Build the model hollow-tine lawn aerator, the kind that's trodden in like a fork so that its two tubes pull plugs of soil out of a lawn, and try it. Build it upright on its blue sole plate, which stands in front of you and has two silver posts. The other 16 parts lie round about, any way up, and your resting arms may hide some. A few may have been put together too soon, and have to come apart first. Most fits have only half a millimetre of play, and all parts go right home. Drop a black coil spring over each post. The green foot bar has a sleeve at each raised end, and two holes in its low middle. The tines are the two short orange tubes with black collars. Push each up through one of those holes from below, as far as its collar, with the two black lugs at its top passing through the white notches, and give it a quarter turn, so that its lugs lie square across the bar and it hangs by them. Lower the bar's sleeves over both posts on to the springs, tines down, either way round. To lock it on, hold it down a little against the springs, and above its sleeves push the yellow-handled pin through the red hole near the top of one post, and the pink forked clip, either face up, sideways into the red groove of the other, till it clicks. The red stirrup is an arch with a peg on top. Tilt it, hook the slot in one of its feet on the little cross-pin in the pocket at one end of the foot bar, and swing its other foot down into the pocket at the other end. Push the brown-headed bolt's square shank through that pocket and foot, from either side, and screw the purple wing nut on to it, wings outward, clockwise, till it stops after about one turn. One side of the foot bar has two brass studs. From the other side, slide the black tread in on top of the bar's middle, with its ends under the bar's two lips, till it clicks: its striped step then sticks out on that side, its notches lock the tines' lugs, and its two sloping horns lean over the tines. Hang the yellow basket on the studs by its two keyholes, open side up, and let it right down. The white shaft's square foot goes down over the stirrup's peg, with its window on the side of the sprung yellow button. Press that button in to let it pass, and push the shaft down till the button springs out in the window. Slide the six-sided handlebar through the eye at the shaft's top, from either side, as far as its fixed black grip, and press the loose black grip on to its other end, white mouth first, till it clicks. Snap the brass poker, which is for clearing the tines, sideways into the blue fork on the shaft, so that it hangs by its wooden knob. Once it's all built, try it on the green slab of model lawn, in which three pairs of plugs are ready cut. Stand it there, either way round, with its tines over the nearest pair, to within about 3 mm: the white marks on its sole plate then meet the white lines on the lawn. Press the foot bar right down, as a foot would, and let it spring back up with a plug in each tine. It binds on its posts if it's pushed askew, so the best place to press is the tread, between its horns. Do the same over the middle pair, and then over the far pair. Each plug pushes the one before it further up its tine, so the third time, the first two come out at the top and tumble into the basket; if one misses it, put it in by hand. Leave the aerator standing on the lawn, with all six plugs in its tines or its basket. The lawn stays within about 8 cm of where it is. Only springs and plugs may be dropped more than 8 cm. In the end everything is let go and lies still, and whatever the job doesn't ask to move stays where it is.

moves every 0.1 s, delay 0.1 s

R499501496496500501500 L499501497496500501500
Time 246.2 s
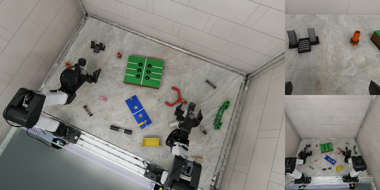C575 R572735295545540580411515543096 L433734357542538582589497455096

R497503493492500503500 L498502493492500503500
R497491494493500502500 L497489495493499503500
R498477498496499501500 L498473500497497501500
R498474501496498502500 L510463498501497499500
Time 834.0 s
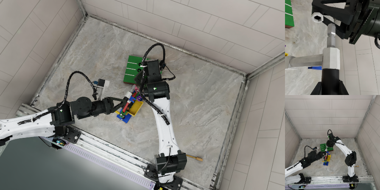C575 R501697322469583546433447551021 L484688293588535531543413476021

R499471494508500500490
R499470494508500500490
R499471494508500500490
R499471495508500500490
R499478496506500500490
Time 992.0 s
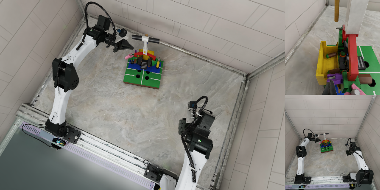C575 R556710273503591542400500508024 L491716375592534481481497402000

L500492502
L500492502
L500495501
L499498501
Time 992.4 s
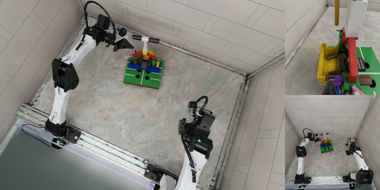C575 R556710273503591542400500508024 L491715375592534482481498402000

hold
hold
L497496502500497502514
L495492503500494504507
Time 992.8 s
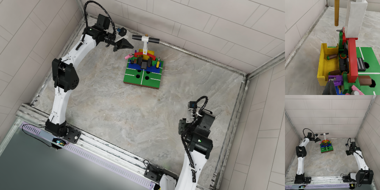C575 R556710273503591542400500508024 L491715375592534482481498402001

L492488502500492506505
L490486501499490507500
L490488500499490507500
L489492500498489508500
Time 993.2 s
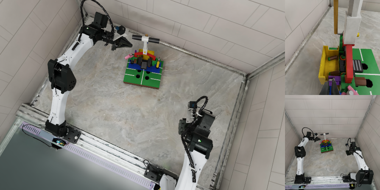C575 R556710273503591542400500508024 L489708375592537487486499401005

L488495502498488508508
L488496503498487508508
L485495503498485508510
L483492504498483509506
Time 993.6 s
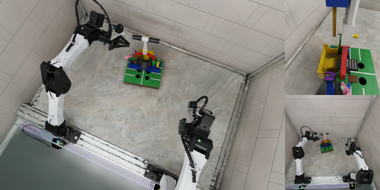C575 R556710273503591542400500508024 L486704373590543494495497400013

L475487503498477510512
L469482503498472511510
L455477493498466511520
L445471488500461510515
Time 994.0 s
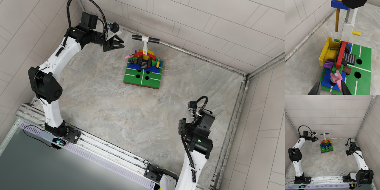C575 R556710273503591542400500508024 L478697370585551509514494401030

L438475478500460508522
L436478474501460505515
L444491476501465503518
L451501480501469502511
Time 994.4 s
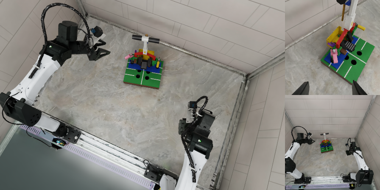C575 R556710273503591542400500508024 L460686357574557536546498411057

L465509489500477501510
L474513494500483501505
L486511503500489501500
L492510508500492501500
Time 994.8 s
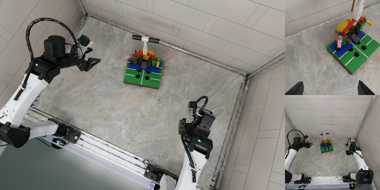C575 R556710273503591542400500508024 L449685348565557549561498421068

L496508511501494500500
L497508511501495500500
L497508510501495500500
L498507510501496501500
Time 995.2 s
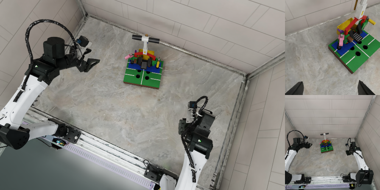C575 R556710273503591542400500508024 L448686348564558551563498423068

L498506508501496501500
L499504507
L500505504
L501504502
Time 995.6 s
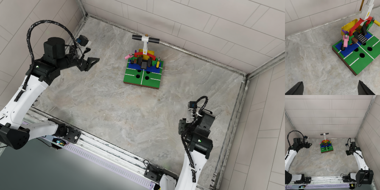C575 R556710273503591542400500508024 L447686350562557554566500425068

L502504501
L502504500
L502503499
L501501499
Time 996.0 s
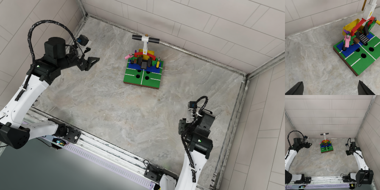C575 R556710273503591542400500508024 L447687351561557555567500426068

hold
hold
hold
hold
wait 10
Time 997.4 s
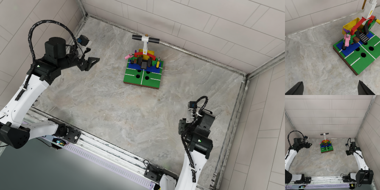C575 R556710273503591542400500508024 L447687350561558554567500425068

done
